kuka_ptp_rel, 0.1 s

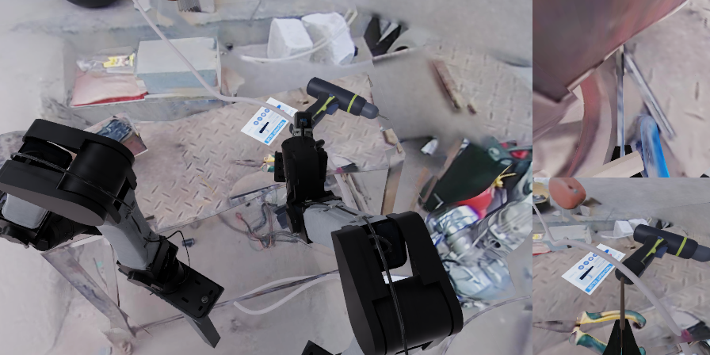R joints 46 98 44 28 16 7, 350 100 107, 79 44 -43, 49 -87 1, 3. L joints 108 88 33 -36 44 84, 53 420 14, 67 19 -72, 37 -92 11, 5. Camera -104 -88 771, 45 27 -85, 51 -86 0

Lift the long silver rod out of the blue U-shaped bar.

R: GRIP(0.0)
L: PTP_REL {A1 0.00, A2 -0.03, A3 0.02, A4 -0.11, A5 0.09, A6 0.00}
L: GRIP(20.5)
